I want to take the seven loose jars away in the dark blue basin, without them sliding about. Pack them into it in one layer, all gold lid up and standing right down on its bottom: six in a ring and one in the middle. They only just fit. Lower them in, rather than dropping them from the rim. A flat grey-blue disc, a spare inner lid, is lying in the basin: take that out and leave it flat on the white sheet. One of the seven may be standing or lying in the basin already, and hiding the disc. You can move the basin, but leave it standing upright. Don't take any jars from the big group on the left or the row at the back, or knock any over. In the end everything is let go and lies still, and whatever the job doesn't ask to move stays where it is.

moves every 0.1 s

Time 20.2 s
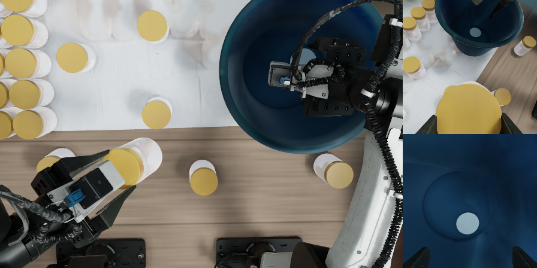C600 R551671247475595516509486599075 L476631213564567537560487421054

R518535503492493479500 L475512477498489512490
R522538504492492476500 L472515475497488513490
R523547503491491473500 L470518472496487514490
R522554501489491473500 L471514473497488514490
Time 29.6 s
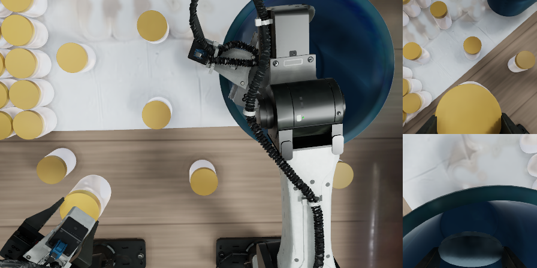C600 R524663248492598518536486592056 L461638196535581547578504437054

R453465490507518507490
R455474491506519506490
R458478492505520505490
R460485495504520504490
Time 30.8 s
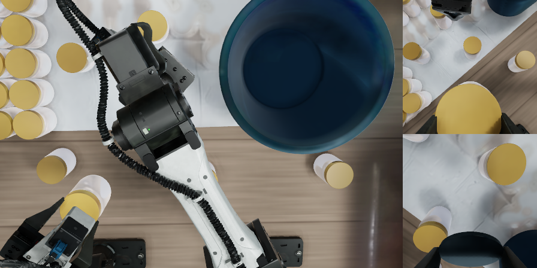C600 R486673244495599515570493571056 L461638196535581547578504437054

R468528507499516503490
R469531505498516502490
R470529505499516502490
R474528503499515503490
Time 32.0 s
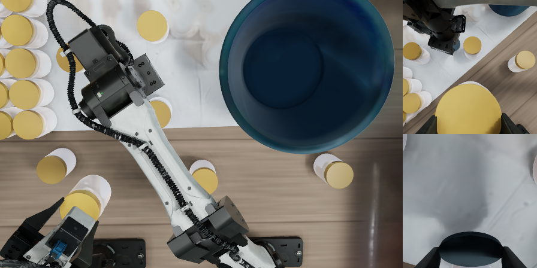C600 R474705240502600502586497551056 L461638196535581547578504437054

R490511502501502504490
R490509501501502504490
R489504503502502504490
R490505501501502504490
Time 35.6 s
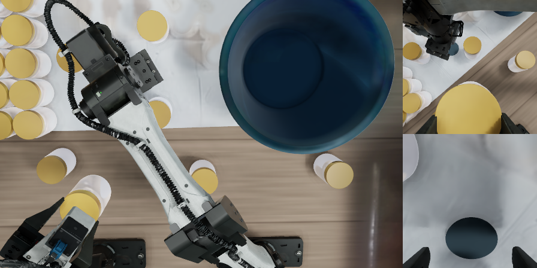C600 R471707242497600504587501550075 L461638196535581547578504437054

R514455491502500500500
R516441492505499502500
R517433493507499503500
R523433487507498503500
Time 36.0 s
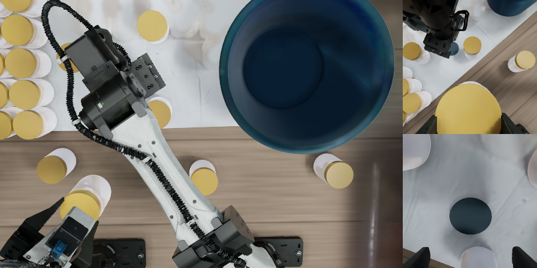C600 R472696240495600507587501550075 L461638196535581547578504437054

R529442479506498502500
R533453475504498500500
R534459472504498500500
R535462472506498501500
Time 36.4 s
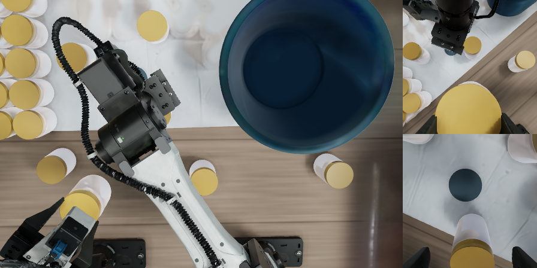C600 R480685232494599509586501550075 L461638196535581547578504437054

R535465472507497501500
R535466474509497502500
R533468477510497503500
R533472478510498502500
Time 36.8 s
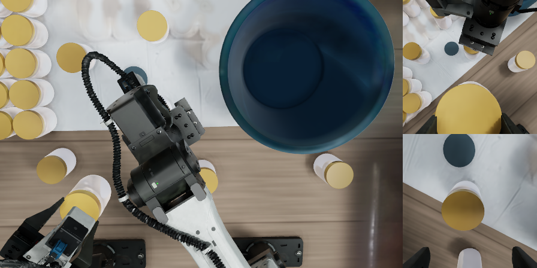C600 R490678222493599512586500551075 L461638196535581547578504437054

R534474478510498502500
R534476477510497502500
R535478476510497502500
R536479476510497502500 L506500503500501499490
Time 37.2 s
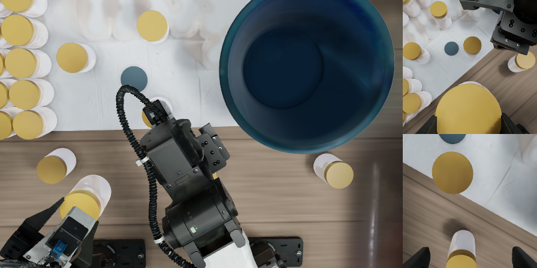C600 R499673213490598516585500552075 L461638196535581547578504437054

R536481476510497502500 L511499506
R535483476509497502500 L515499509
R536486476509496502500 L520498515
R537488475508496502500 L521498520502498500490
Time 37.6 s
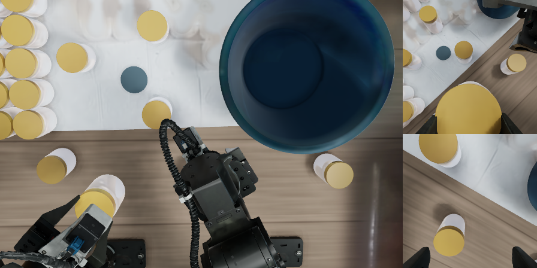C600 R511670205489597523585497552075 L467638197539581544574500433054

R537490475507495502500 L520497524503497501490
R537492475506494503500 L523496529504495501490
R538495474505493503500 L527495532504495501490
R536498473504493503500 L529492533505495500490
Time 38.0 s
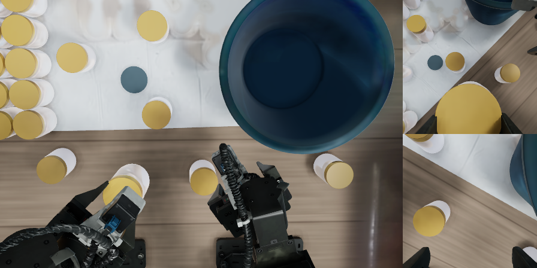C600 R524668200487595529586496551075 L477640202540583540572498431054

R535500474504491503500 L530489536506494500490
R534502477503490503500 L531484537508493499490
R533504479503489504500 L532481537510494499490
R532505483503488504500 L533482537510494499490
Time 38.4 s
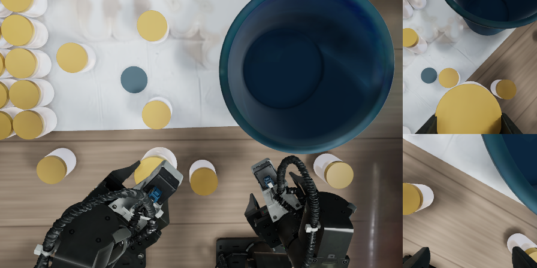C600 R539669196486594531587496550075 L488641209540583539572498431054

R530506485504486505500 L534482538509494498490
R528506488505485505500 L534482538509495498490
R523507492504484505500 L535482538509495498490
R519509496504484505500 L536482537510495498490
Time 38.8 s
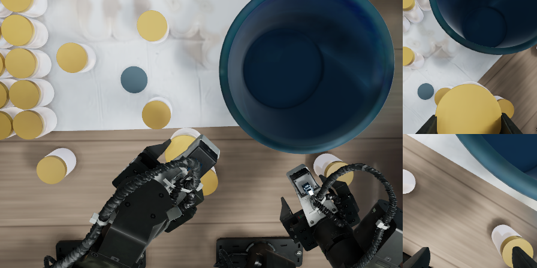C600 R552671194482593533585498553075 L500641217540583539572498431054

R515507498504485505500 L536481535510496498490
R511504499505488505500 L537482536509496497490
R508501500505489504500 L537483536509496497490
R506498501505491503500 L537484536509496497490
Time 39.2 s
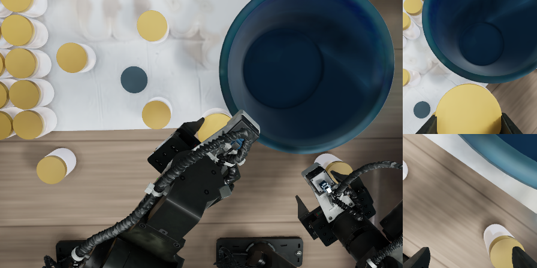C600 R559675194476592531580501559075 L512640225541582540572498430054

R502495501505493503500 L538486534508496498490
R498492501505495502500 L539487534508496498490
R495491500505496502500 L537489532508496498490
R494491500504497502500 L524491523507496499490
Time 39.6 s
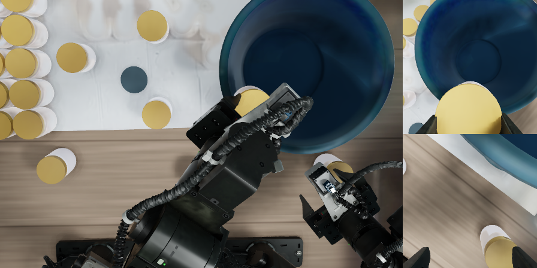C600 R560675194475592531578500562075 L524640233543581541571498430054

R494492499504497502500 L519494519506496499490
R494492499504498502500 L516494518506496499490
R495493498503498502500 L518494518507496499490
R495494498 L518496517506497499490
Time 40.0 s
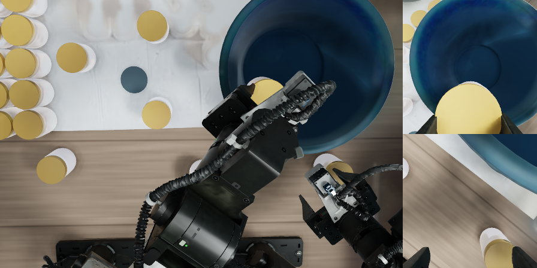C600 R560674195473590533577500564075 L529642236542581541572498430054

R497495498 L516495516506497499490
R498497498 L514493515507497498490
R499499498 L511492514507496499490
L511492513507497499490
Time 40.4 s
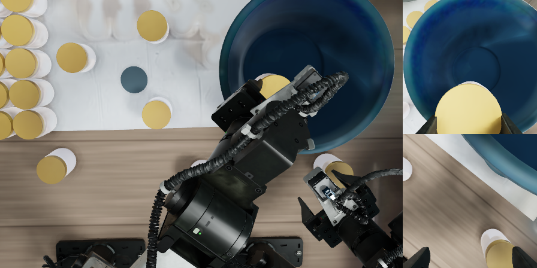C600 R559673194472590534577500564075 L532644238542581541572498430054

L512494514507497498490
L512495514507497498490
L511494514507497498490
L510494513507497499490
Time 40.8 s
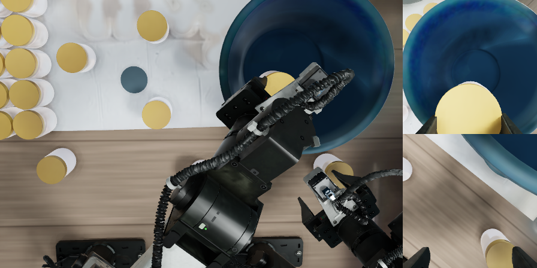C600 R559673194472590534577499564075 L533645239543581541571498430054

L508494512507497499490
L507492511507497499490
L507489511507497498490
L506490511507497498490
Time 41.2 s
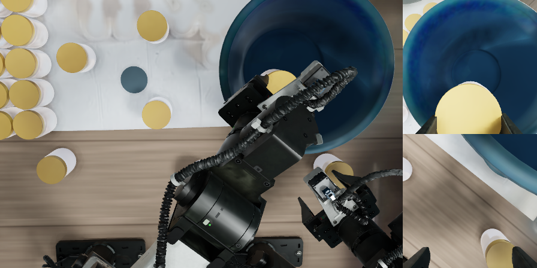C600 R559673194472590534577499564075 L534645239542580542572499430054

L506490510506497498490
L504492507505498499490
L502494505503498499490
L500497502
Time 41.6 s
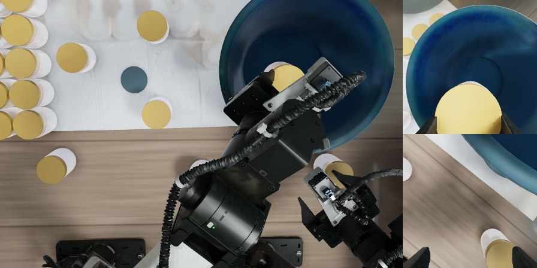C600 R559673194472590534577499564075 L536643241542578547573501432054

hold
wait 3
L506505501
L513510503
L522521505
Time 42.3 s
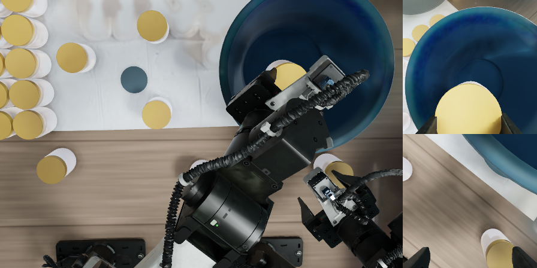C600 R559673194472590534577500564075 L537645242542577547574501432054

L529530506
L522524504
L518531506497500502490
L515538507496500504490
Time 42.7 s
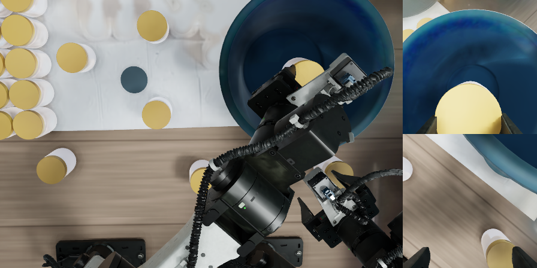C600 R559673194472590534577500564075 L545651243543577546573500431054

L512536507496499504490
L512538506496500504490
L511538504496500504490
L508531504496500503490
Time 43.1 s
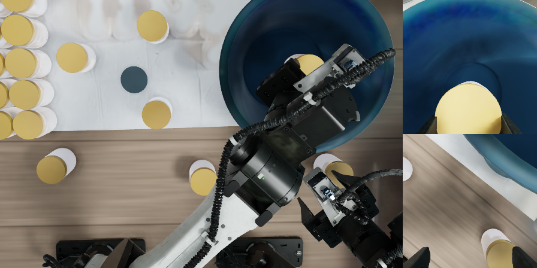C600 R559673194472590534577500564075 L549662245540581543573500431054

L505540503496500504490
L502546501496500504490
L501541499497500503490
L500542498
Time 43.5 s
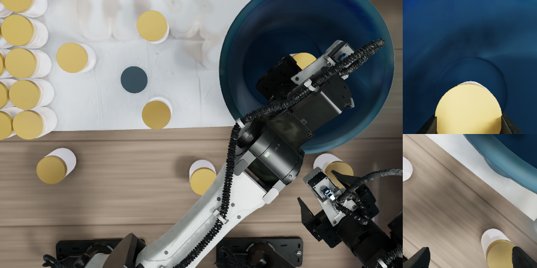C600 R559673194472590534577500564075 L550674246537584540573500432054

L501535500
L500532499
L500525499
L500519499
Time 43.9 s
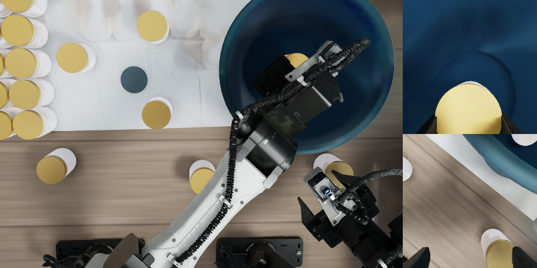C600 R559673194472590534577500564075 L550685246537584539573500432054

L500514499
L499513498
L498510497
L498510496
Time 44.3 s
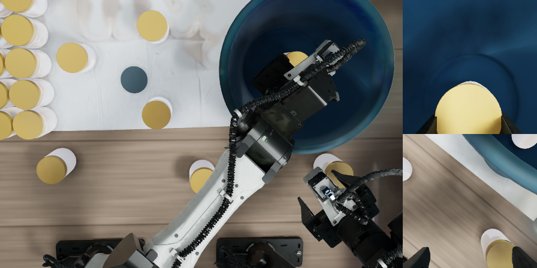C600 R559673194472590534577500564075 L551688247538583541573500432054

L497511496
L497513496
L497516496
L496516495
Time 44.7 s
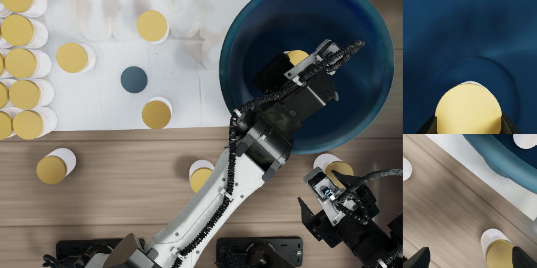C600 R559673194472590534577500564075 L551688248539582542573500432054

L496515495
L495515494498500503490
L495513494498500503490
L495514494498500503490
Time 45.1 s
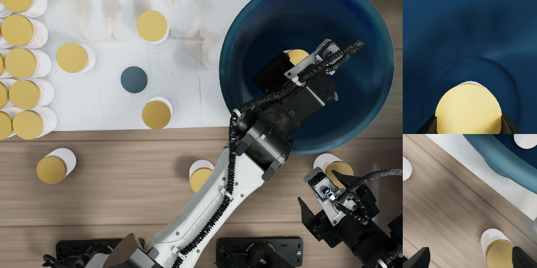C600 R559673194472590534577500564075 L552689248539582542573501432054

L495513493497500503490
L495510494497500502490
L497505496
L498503497
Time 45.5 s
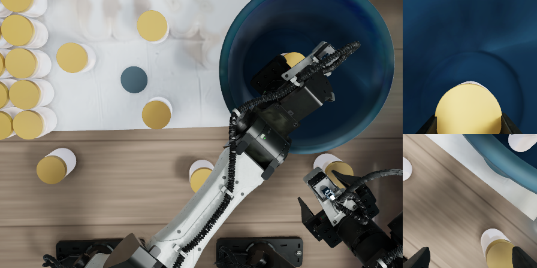C600 R559673194472590534577500564075 L551692247538583541573501432054

L498501498
L498501498
L499501498
L499501498
L498501498
L498501499
L498501499
L498501499
L498501499
L498501499
L498501499
L499501499
L498501499
L499501499
L499501499
L499501498
L499501499
L499501499500500501514
L499501499500500501512
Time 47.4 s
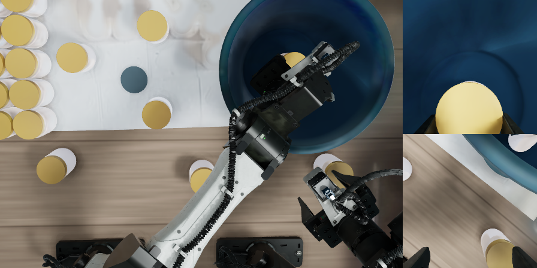C600 R559673194472590534577500564075 L550692246537583541573500432061

L499501499500500501509
L501496501
L502495502
L502495502
L503488502
L503482502502501498500
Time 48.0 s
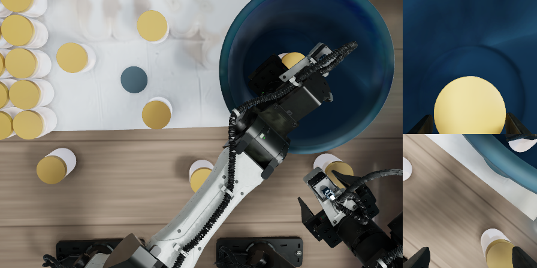C600 R559673194472590534577500564075 L550693246536585539573500432066

L502470502501500499500
L501459502502499500500
L498448501502499501509
L493449497500498503509
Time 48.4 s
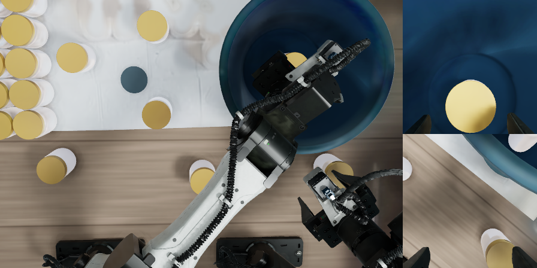C600 R559673194472590534577500564075 L550682247536584541574501432072

L491464494499498504505
L484469492498497505500
L477474489497496507500
L476470490498496506500
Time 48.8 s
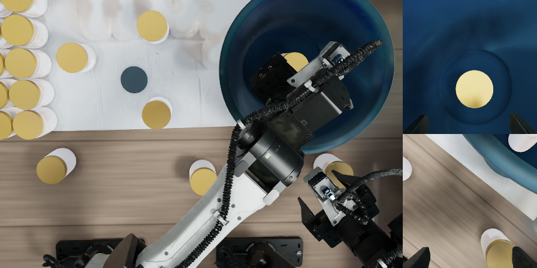C600 R559673194472590534577500564075 L547673245532586540575503434074

L471464489500495504500
L466462486501494503500
L462460483501494502500
L457464483502493501500
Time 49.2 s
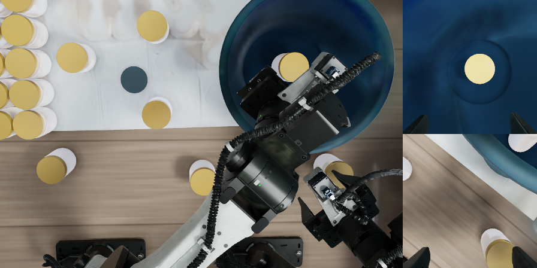C600 R559673194472590534577500564075 L539663240528587541577505436074

L454472483501493501500
L454481484501492501500
L456486484501493500500
L456490484501493500500
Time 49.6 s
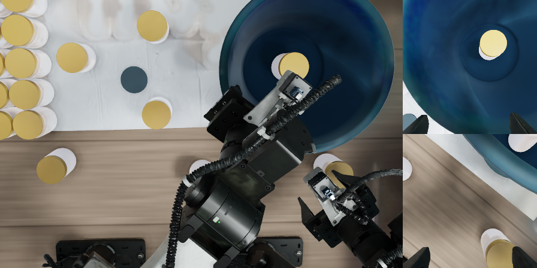C600 R559673194472590534577500564075 L525658233524588541580506441074

L458490486502493499500
R494499499499501499500 L459490488504493497500
R488499498498502499500 L460492489505493497500
R484499497498504498500 L462494490505493496500
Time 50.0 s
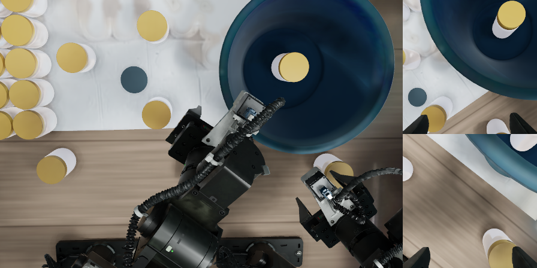C600 R557673194473591533577500564075 L511657225521589541584506446074

R477499496498506498500 L463495492506493496500
R473499495497508497500 L464497492506493496500
R471499496496509497500 L464499491506494496500
R468499498495512497500 L465500491506494496500
